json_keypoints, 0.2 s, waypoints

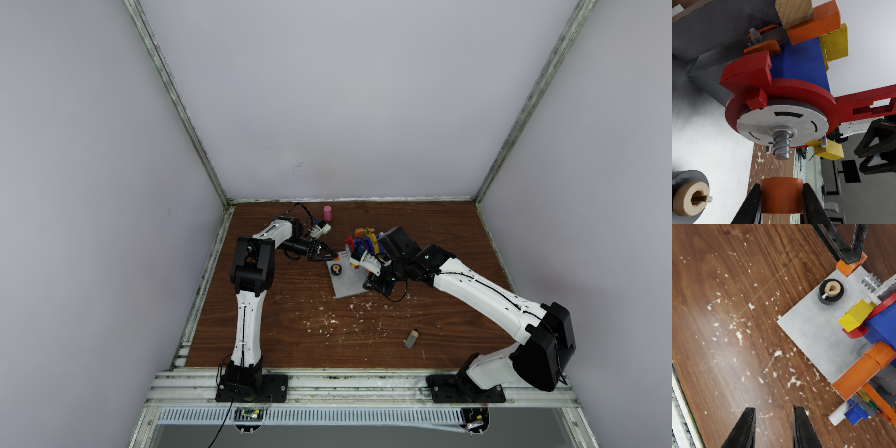R 245 -33 188, 20 50 -84, 88 -47 -7, 26. L 385 73 114, -22 -96 -19, -36 -10 93, 27. Camera -130 49 910, 64 2 -77, 0 -100 -2
{"right": {"points": [221.3, -93.4, 288.8, 224.8, -22.3, 189.5, 265.7, -43.9, 186.3]}, "left": {"points": [411.4, 188.1, 137.4, 376.3, 71.0, 135.7, 393.1, 75.9, 92.5]}}

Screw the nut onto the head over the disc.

{"right": {"points": [221.3, -93.3, 288.8, 225.0, -22.3, 189.4, 265.5, -43.7, 186.2]}, "left": {"points": [410.6, 185.0, 135.6, 378.9, 68.2, 129.7, 391.4, 71.3, 98.4]}}
